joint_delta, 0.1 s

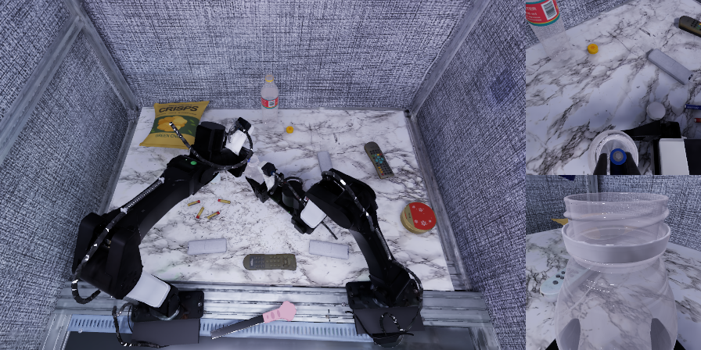R joints 41 133 48 82 0 1, 392 43 68, 74 67 -6, 67 -74 0, 53. L joints -27 91 67 -15 15 9, 384 60 194, 54 -57 -62, -70 -71 4, 9. Camera -100 20 882, 51 0 -86, -5 -100 -3

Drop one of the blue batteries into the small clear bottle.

R500500500500500500490 L495502454601504503491
